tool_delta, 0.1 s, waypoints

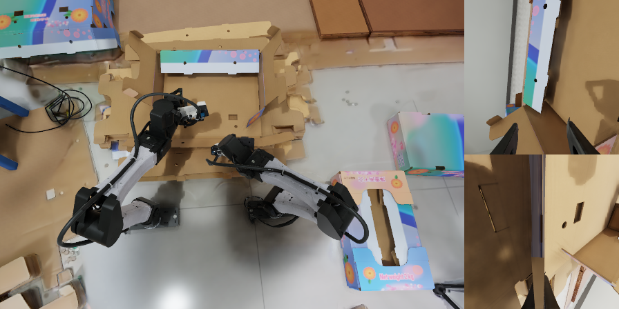R 70 886 389, 4 70 71, -1 -71 70, 3. L -151 780 514, 20 33 92, 17 91 -37, 48. Camera 1017, 3 93 36, 100 -3 0

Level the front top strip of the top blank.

R500500500500501500497 L524517619520504524502
